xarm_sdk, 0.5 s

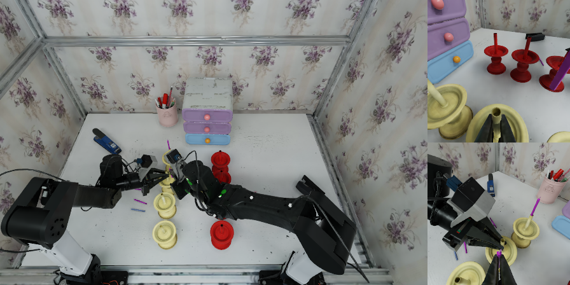R 287 70 187, 63 66 -40, 72 -69 1, 3. L 329 113 104, 37 -89 -26, -92 -39 1, 10. Camera -139 -54 861, 63 -1 -77, -1 -100 1
right.set_servo_cartesian([286.6, 70.2, 187.1, 178.9, -66.4, 47.5])
right.set_gripper_position(28)
left.set_servo_cartesian([329.4, 113.2, 104.2, 177.2, -75.2, -64.4])
left.set_gripper_position(87)

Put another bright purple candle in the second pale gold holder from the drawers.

right.set_servo_cartesian([306.5, 85.3, 186.5, 178.9, -66.1, 47.4])
right.set_gripper_position(0)
left.set_servo_cartesian([329.4, 113.2, 104.2, 176.9, -75.1, -64.1])
left.set_gripper_position(47)
